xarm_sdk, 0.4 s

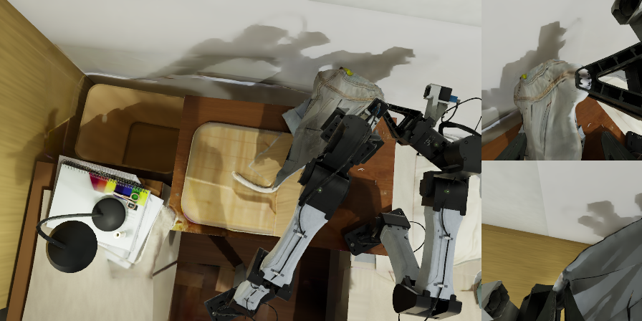R 291 -257 413, 91 40 0, 9 -19 -98, 9. L 288 -202 385, 32 -73 -60, -91 -41 1, 75. Camera 208 132 1248, 14 -7 -99, -43 -90 0
right.set_servo_cartesian([291.4, -256.6, 412.9, -89.9, -12.1, -66.2])
right.set_gripper_position(81)
left.set_servo_cartesian([287.8, -202.2, 384.8, 178.8, -52.8, -64.7])
left.set_gripper_position(691)

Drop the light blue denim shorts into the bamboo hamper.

right.set_servo_cartesian([291.4, -256.6, 413.0, -89.9, -12.2, -66.2])
right.set_gripper_position(0)
left.set_servo_cartesian([288.7, -201.8, 386.2, 178.8, -53.3, -64.4])
left.set_gripper_position(327)
